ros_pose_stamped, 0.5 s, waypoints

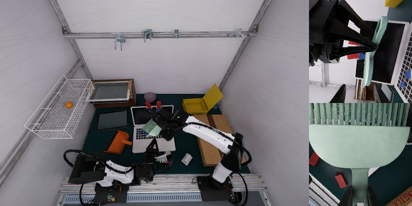R 226 -16 189, 22 16 -96, 76 -65 6, 21. L 177 51 197, 98 -19 3, 1 -9 -100, 41. Camera -134 52 890, 66 0 -75, -1 -100 0
right_pose: {position: {x: 0.2260, y: -0.0161, z: 0.1890}, orientation: {x: -0.898, y: -0.419, z: -0.132, w: 0.025}}
right_gripper: {position: 0.0207}
left_pose: {position: {x: 0.1773, y: 0.0513, z: 0.1970}, orientation: {x: -0.468, y: 0.516, z: -0.573, w: 0.432}}
left_gripper: {position: 0.0415}

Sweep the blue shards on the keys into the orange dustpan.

right_pose: {position: {x: 0.2259, y: -0.0155, z: 0.1891}, orientation: {x: -0.898, y: -0.420, z: -0.132, w: 0.025}}
right_gripper: {position: 0.0000}
left_pose: {position: {x: 0.1784, y: 0.0567, z: 0.1753}, orientation: {x: -0.451, y: 0.543, z: -0.540, w: 0.458}}
left_gripper: {position: 0.0428}
